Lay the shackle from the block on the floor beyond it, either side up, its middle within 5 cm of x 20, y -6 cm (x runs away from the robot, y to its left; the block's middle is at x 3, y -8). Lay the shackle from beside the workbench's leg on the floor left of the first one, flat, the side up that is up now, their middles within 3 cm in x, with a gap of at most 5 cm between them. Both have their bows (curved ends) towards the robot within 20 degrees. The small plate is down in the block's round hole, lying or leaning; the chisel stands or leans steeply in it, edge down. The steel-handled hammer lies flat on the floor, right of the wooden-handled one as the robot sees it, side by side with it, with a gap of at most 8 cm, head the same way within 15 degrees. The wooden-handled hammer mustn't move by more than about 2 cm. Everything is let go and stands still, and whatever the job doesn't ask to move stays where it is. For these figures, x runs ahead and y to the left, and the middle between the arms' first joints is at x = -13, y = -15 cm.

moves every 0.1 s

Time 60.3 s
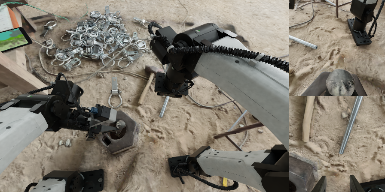C562 R527599303502599512599499488031 L487601272590544497498496400019

R500501502 L504531507503499497490
L504526508503500497490
L504516507503500497490
L504514506503501497490
L504513505502501497490
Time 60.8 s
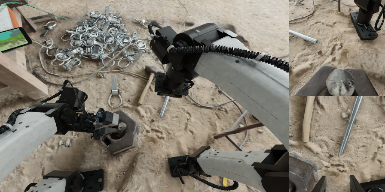C562 R527599303502599512599499488031 L487611273590544499499498400019

L503514503501501497490
L503513502501501497490
L503511501501501497490
L503510502501501497490
L503510501501501497490
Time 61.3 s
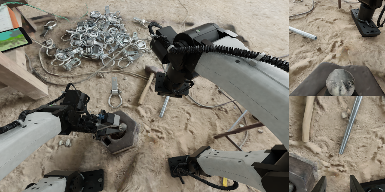C562 R527599303503599512599499487031 L487616274590544498499498400019

L503510501501501497490
L503507501501501497490
L503505501501501497490
L503503500
L503503500
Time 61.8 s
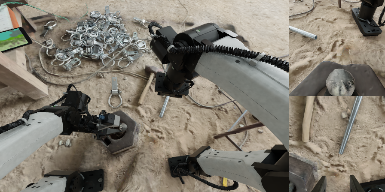C562 R527599303503599512599499487031 L487618274590544499499499400019

L503503500
L503503499
L502503499
L501503499
L500503499
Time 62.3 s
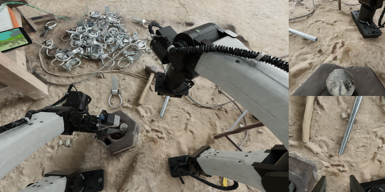C562 R527599303503599512599499487031 L488618274591541498498500400019

L500503499
L500504498
L499503498
L499503499
L499503499
L499503499
L499503499
L499503499
L499503499
L499503499
L499503499
L499503499
L499503499
L499503499
L499503499
L499503499
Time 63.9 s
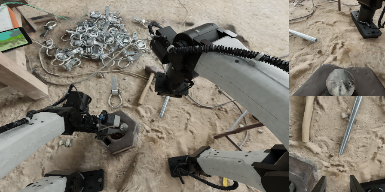C562 R527599303503599512599499487031 L488618274592540498498500400019

L499502499499500502528
L499502499499500501528
L499499500499499500519
L500493502
L501491502
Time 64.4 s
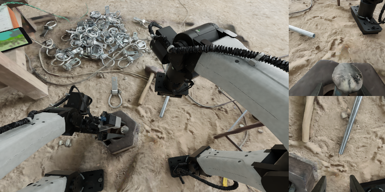C562 R527599303503599512599499487031 L488620273590544497498499400045

L501491502501499497500
L484476503501499497500
L466462504501499497500
L455461508500495500500
L454468505498493504500
L469479494496496504500
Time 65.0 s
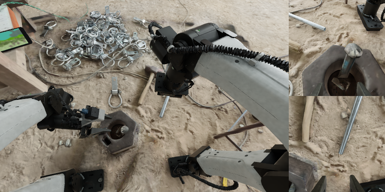C562 R527599303503599512599499487031 L474613277588548504506497400045

L469487497495494506509
L465491503495491509509
L469492506496490507505
L466494508496489509500
L463496509495488510500
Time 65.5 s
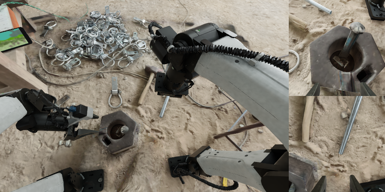C562 R527599303503599512599499487031 L462614277580559509517492402054

L467495509496489508500
L465496510495487509509
L462497509493486510509
L467495510494487508500
L463496511495486509500
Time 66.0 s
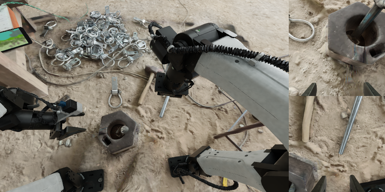C562 R527599303503599512599499487031 L449616280569570515532489406063

L460498511494485511500
L464497511496486509500
L460498514497486511509
L456499516497484513509
L460498516499486511500
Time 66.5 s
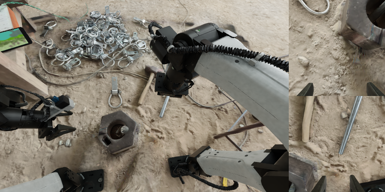C562 R527599303503599512599499487031 L436618281557580518547486413071

L457498517499485513500
L453499517498484514500
L458498517499486512500
L454498518499485513508
L451499517499484514509
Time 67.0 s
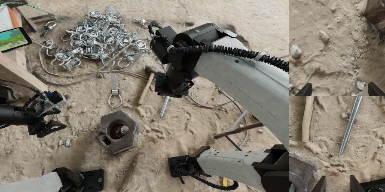C562 R527599303503599512599499487031 L424620284543589518561487422077

L456497516500486513505
L452497517500485514505
L449497518499484516500
L454496517500486514500
L452498517500485515500
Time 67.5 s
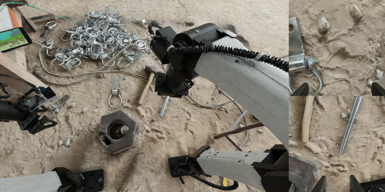C562 R527599303503599512599499487031 L411623287526595516573492432084

L453498515500485514500
L453498516501485514500
L460502515502488511505
L469505513504491509505
L475506512505494507500
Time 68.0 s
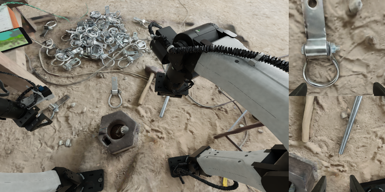C562 R527599303503599512599499487031 L401627289514598514580497441088

L478505511505495506500
L482506509505496504500
L485507507504496503500
L486507506504496502500
L486506506504496502500
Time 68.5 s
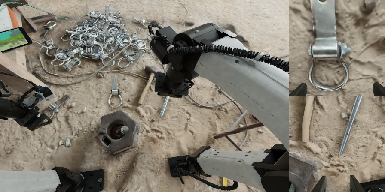C562 R527599303503599512599499487031 L399630290511598515581499442088

L486505506504496502500
L488503506504497502500
L489500506504497502500
L489498505504497502500
L490498505504497502500
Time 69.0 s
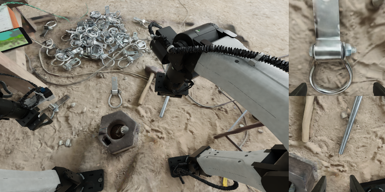C562 R527599303503599512599499487031 L398632290511598515582500442088

L490498505504497502500
L490498505504497502500
L492498504503497501500
L495498504502498501500
L498498503
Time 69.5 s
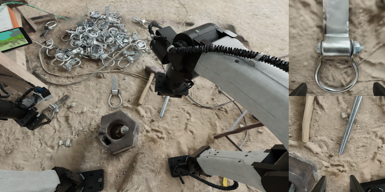C562 R527599303503599512599499487031 L396632291509598517583502444088

L499498503
L499498502
L500498502
L500498502
L500498502
L500498502
L500498502
L500498502
L500498502
L500498502
L500498502
hold
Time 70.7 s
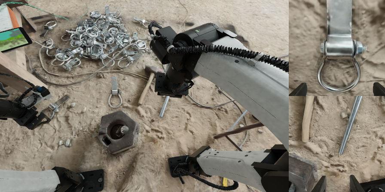C562 R527599303503599512599499487031 L395631291508598518583503445088

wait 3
L502507501500501499500
L502513503500502500500
L502517502
L501518501
L502517499
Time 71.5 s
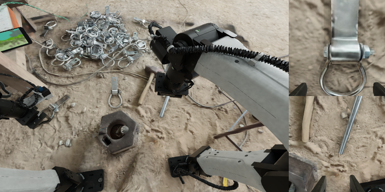C562 R527599303503599512599499487031 L394634292508598519583504445088

L504516497
L504515497
L505515496
L504515497
L505516496
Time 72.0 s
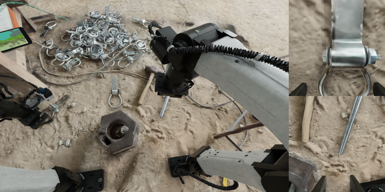C562 R527599303503599512599499487031 L394636293508598519583504445088

L505513496
L505511496
L506511495
L506511495
L506511495499501499463
L506511495499501499463
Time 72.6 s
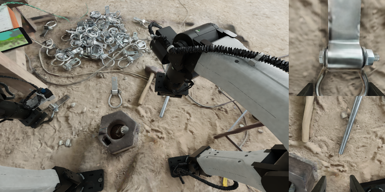C562 R527599303503599512599499487031 L395637292509598519583503445069

L503511496499501500481
L502511497499501501486
L502511497499501501486
L502511497499501501486
L502500497
L502489497
L507474499
L510458502
L509459503
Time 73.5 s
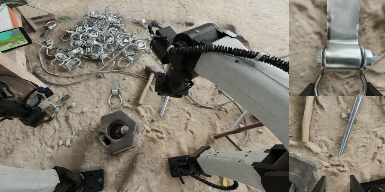C562 R527599303503599512599499487031 L397634293511598517583501444067

L504465502502501503490
L502477497
L503484496
L501484497
L500484498
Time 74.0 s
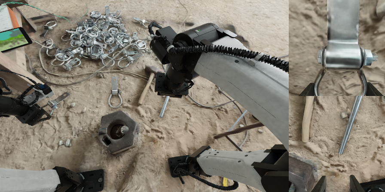C562 R527599303503599512599499487031 L398630293511598517583501444067

L500485499
L498489500
L498494501
hold
hold
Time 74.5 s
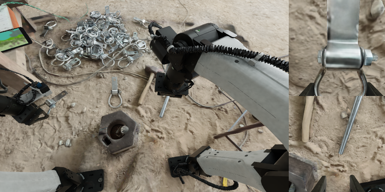C562 R527599303503599512599499487031 L398626293509598518583503444067

hold
hold
L513497505501494499490
L527493510501487498490
L532491510501485497490
L538492508501482496490
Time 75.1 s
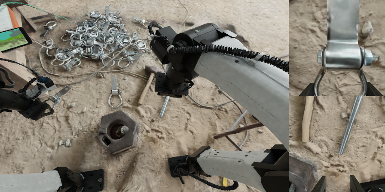C562 R527599303503599512599499487031 L403623296507598521585505448067

L539496505500478494490
L537500503499479494490
L537501505500478495490
L537501506500476495490
L533503506500478496490
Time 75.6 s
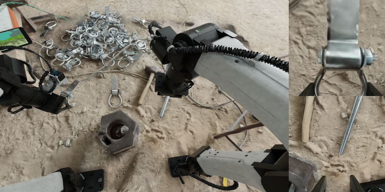C562 R527599303503599512599499487031 L421619300508597523595500469067

L533504509501477496490
L533506511502475497490
L529507511502477498490
L530507515504476498490
L529508517505474499490
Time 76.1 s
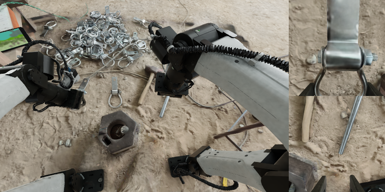C562 R527599303503599512599499487031 L436619302507597522599495491067

L526508517505477499490
L524513517506478499490
L518516517506479500490
L517519516505481500490
L511517515505485500490
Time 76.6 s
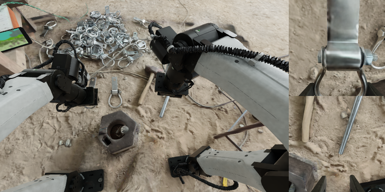C562 R527599303503599512599499487031 L449621305505597525599492510067

L503521514504489501490
L498526512503492502490
L496528509502495503490
L497525509502497503490
L497522510503498503490
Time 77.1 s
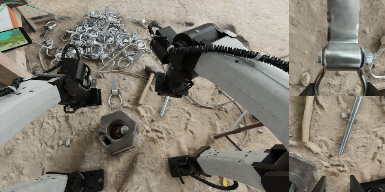C562 R527599303503599512599499487031 L450626306504596526598491517067

L497521510503498502490
L497522509503498502490
L497522507502498503490
L497519507502499503490
L497516507502499503490
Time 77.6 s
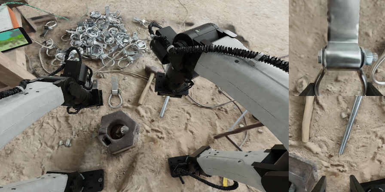C562 R527599303503599512599499487031 L450629307504596526598491518067

L496514507503499503490
L496513506502499503490
L496514505502499503490
L496513505502499503490
L497511505
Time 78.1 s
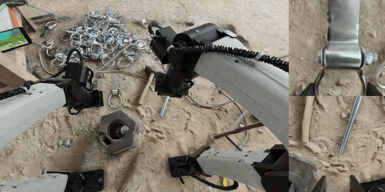C562 R527599303503599512599499487031 L450631307503596527598492518067

L498506506
L499500507
L499499505
hold
hold
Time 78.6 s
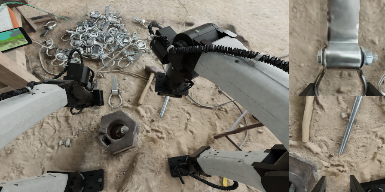C562 R527599303503599512599499487031 L449632309501596529598493518067

hold
hold
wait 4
L500500499499500499514
L500499499499500499513
L500499499499500499510
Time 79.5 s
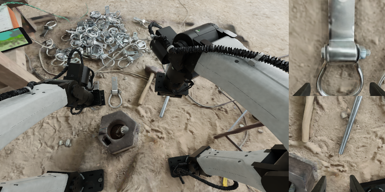C562 R527599303503599512599499487031 L449632309501596529598493518079

L501498498
L498479497
L496459496
L485445491
L472437486
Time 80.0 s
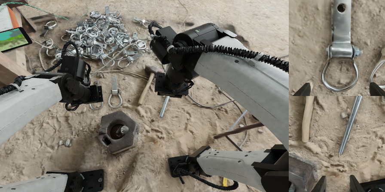C562 R527599303503599512599499487031 L448625310501595530598493518079

L461446474
L459456467496503499500
L461462464494505498500
L463461465495506498500
L479469474497507497500
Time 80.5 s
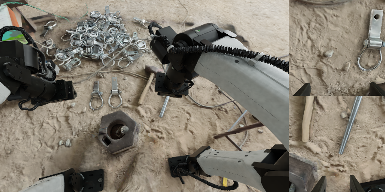C562 R527599303503599512599499487031 L426607303497595530597496524079

L496480481498507497500
L509489486498507496500
L510491490499506496500
L509490493500505496500
L508489494500504497500
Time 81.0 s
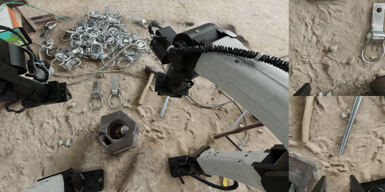C562 R527599303503599512599499487031 L425606299500596528598495520079

L507489496501503498500
L505492497
L502496498
hold
hold
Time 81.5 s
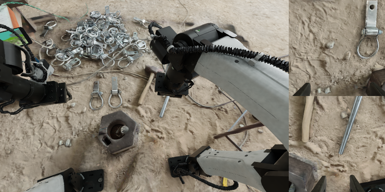C562 R527599303503599512599499487031 L427603298502596529598493518079

L499501502
L499501502
L499501502
L499501502
L499501502
L499501502
L499501501
L499501501
L499501501
L499501501
hold
L499501501
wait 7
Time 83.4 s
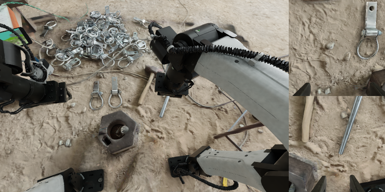C562 R527599303503599512599499487031 L427603298502596529598493518079

hold
hold
hold
hold
hold
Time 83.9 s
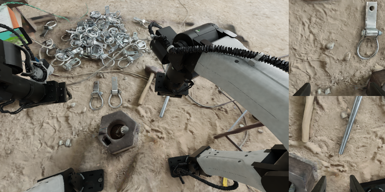C562 R527599303503599512599499487031 L427603298502596529598493518079

done
